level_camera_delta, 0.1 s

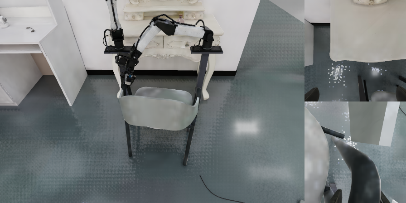R -206 749 931, -30 83 -47, -92 -38 -8, 41. L -279 277 1428, 2 87 49, 100 0 -4, 94. Camera 597, -2 69 72, 100 3 0

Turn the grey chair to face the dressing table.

R494491474504478512459 L500500500
